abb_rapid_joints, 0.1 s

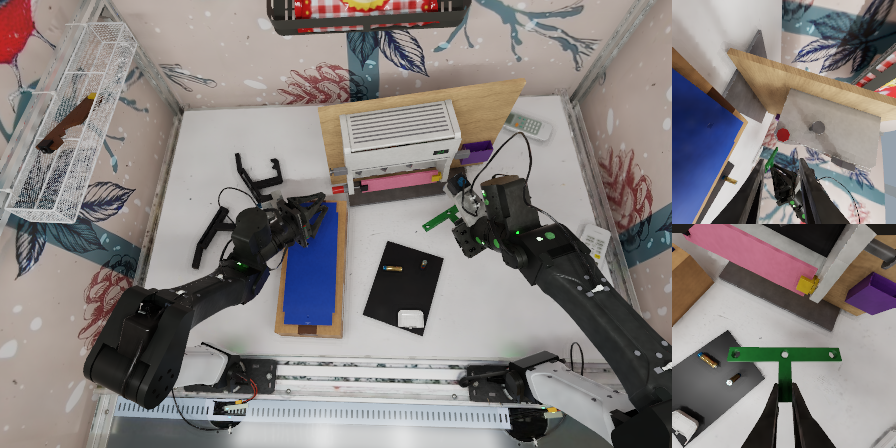R joints 19 72 52 -37 -2 -14, 304 -191 138, 51 23 -83, 53 -84 9, 13. L joints -20 87 26 47 24 -101, 353 105 140, 70 -68 -22, 34 6 94, 35. Camera 0 5 853, 39 8 -92, 3 -100 -8
T_ROB_R: MoveAbsJ [19.2,72.0,52.5,-36.6,-2.5,-13.9], vmax, fine, tool0;
T_ROB_R: g_MoveTo 13.3;
T_ROB_L: MoveAbsJ [-20.0,86.5,26.3,46.9,23.5,-101.2], vmax, fine, tool0;
T_ROB_L: g_MoveTo 34.9;

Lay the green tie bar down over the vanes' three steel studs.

T_ROB_R: MoveAbsJ [33.5,69.4,58.7,-40.3,13.2,8.3], vmax, fine, tool0;
T_ROB_R: g_MoveTo 5.8;
T_ROB_L: g_MoveTo 35.5;
